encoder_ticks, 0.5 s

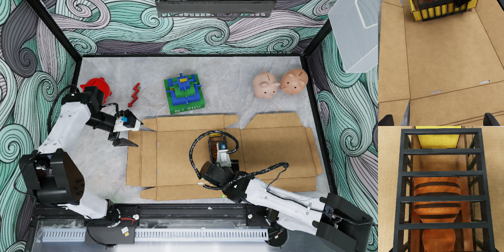R joints 62 80 36 -26 28 52, 197 -113 51, 56 2 -83, 7 -100 2, 69. L joints 4 103 77 -78 47 107, 285 204 150, -10 -75 -66, -99 13 1, 79. Camera 39 10 893, 35 0 -94, 0 -100 0
2750,2959,2453,1748,2372,2638,69,2098,3219,2927,1164,2587,3266,79

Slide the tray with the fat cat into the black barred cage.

2740,2983,2439,1812,2398,2638,28,2099,3219,2929,1155,2591,3269,80
